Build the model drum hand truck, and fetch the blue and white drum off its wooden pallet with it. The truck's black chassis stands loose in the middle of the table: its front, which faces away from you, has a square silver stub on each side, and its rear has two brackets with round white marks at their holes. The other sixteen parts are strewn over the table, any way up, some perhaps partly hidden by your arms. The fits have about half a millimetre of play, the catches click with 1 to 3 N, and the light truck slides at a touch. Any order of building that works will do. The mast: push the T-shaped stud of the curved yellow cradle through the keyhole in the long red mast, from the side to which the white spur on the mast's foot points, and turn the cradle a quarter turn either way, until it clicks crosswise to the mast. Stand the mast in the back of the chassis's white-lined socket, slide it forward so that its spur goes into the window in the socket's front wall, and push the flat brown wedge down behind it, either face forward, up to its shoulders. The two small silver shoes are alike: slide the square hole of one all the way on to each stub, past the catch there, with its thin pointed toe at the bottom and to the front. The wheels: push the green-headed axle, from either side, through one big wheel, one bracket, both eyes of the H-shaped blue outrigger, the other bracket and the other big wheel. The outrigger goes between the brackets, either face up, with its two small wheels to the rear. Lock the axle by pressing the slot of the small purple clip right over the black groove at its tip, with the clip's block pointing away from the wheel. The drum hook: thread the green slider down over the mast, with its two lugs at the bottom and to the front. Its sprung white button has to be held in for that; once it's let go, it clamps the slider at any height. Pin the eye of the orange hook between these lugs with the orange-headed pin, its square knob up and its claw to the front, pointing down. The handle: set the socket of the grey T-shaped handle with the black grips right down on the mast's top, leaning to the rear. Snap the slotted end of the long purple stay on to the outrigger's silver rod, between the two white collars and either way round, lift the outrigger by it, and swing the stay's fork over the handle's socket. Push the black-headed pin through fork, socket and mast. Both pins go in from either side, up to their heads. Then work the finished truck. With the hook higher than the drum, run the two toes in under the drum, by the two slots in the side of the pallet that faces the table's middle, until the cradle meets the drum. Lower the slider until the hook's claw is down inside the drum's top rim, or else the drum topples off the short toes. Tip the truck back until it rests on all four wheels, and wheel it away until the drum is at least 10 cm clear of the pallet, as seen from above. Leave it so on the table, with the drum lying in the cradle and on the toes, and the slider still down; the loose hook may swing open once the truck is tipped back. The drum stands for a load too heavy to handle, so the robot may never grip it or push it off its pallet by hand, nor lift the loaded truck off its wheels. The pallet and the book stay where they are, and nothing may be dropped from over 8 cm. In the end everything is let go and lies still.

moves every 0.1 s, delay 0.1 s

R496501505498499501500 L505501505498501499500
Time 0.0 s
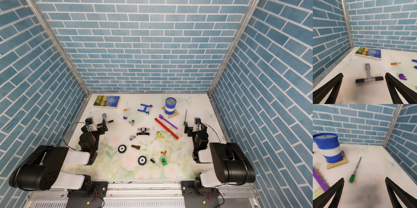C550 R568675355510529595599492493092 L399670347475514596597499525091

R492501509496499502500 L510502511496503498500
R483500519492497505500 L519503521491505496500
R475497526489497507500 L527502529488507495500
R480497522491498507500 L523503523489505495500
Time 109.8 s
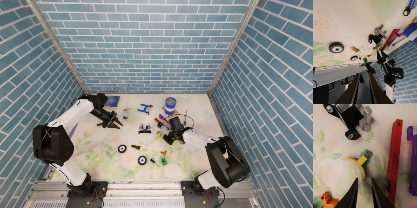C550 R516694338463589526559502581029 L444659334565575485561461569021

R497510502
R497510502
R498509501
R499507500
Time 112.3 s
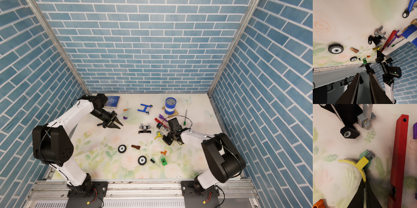C550 R515697339464590525560501580004 L444660334565575488559460570021

R498473504499502502497 L528493498520489500500
R496470508501502504497 L530493503523486500500
R495473509501503505497 L529495509524484500500
R494476509500503505497 L529495513525482499500
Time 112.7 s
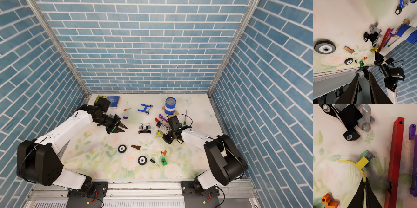C550 R515693339465590524561503579004 L455660327565575509552447567021

R493476509499503506497 L528494517526481499500
R492475510500503507497 L528491518527480499500
R492475510500503507497 L528488519528479498500
R493477509499503507497 L527486519529478497500
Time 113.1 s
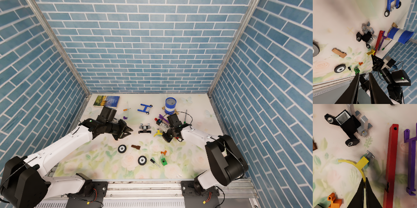C550 R513689340462590523563507577004 L465662325562572531545435561021

R493476510499503507497 L526484519529478496500
R493476511499503507497 L525481520530477496500
R494477510499503507497 L525479520530477495500
R494478509499503507497 L524478519530476494500
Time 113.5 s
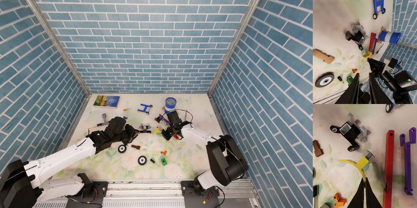C550 R512685342459588523565511575004 L476663324556563554538423551021

R495479509499504507497 L522478518530476494500
R495479509498504507497 L521480517529476494500
R495478510498504507497 L520481515529476494500
R494477510499503507497 L519478513529476494500
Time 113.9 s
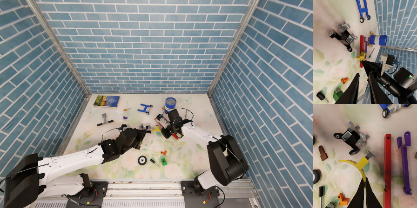C550 R511683344457588522567514573004 L486664325548550572532413538021

R494478509498503507497 L518478511529477493500
R495480508498503506497 L517477510529477493500
R495480509498503506497 L514482518526479492507
R496480509498503506497 L512486524523481492507
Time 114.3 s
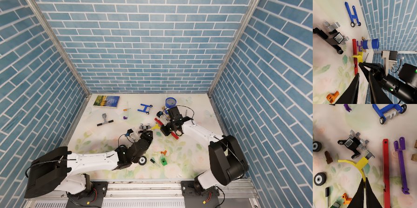C550 R509678345454586522569519570004 L495668327534531589529407521026

R497484507498502505497 L506481521517486491500
R497486506498502505497 L503483519513490492506
R497488505499502504497 L501484518509493492506
R497488505499501504497 L502492520507495494500
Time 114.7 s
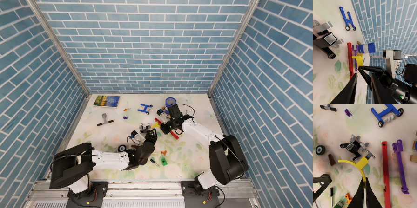C550 R509677346453586521570522568004 L498669332529521593523404515033

R497487506500501504497 L501498517505496496500
R497486507500501504497 L502499513505497497500
R498487507501501504497 L503496509505498497500
R498488507501501504497 L504494508504499497500
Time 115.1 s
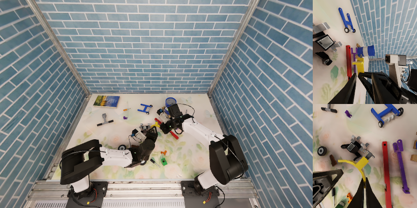C550 R509676346452585521570523567004 L498672336527520594523404514033

R498488506501500504497 L503494509504499497500
R498488506501500504497 L503495509504499497500
R498487507501500504497 L503498509503499497500
R498488507501500503497 L503498507503499498500
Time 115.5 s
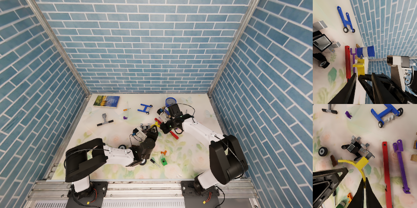C550 R509676346452585521570524567004 L499673338527519594522403513033

R498488507501500503497 L502495505503499498500
R498489506501500503497 L502493504503499497500
R498490505501500503497 L501492503503499497500
R498491504 L501492503503499498500
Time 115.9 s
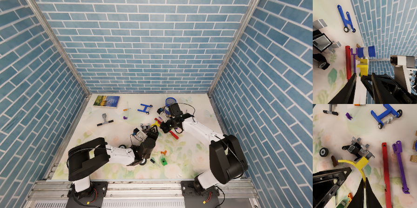C550 R508674347450584521570524567004 L499673339527519594522403513033

R499494503 L501493502503499498500
R500497501 L501493502503499498500
L500494502503499498500
L499496502
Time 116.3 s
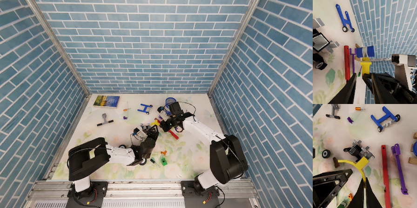C550 R508673348449583521570525567004 L500672339527517595520403512033

L499497501
L498499501
L498500500
L498501500
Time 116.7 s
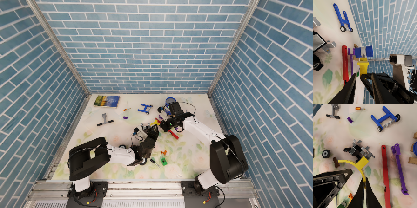C550 R508673348449583521570525567004 L500671339527515595519402510033

L498501500
hold
hold
hold
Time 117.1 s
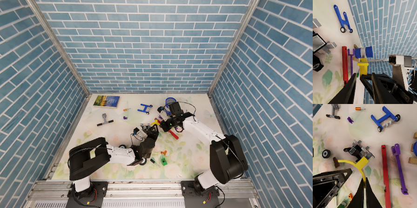C550 R508673348449583521570525567004 L499671340526515595520402510033

L500502503
L501503506499501501500
L502504512
L505503514
L507503512500503501500
L508502509499504501500
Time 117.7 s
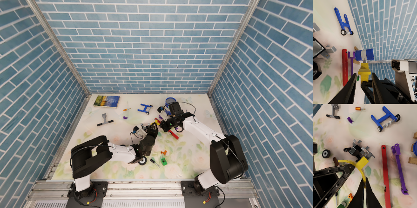C550 R508673348449583521570525567004 L499672344524516596520403511033

L508502507499504501500
L509500507500504500500
L508502506500503500500
L508503505499503500500
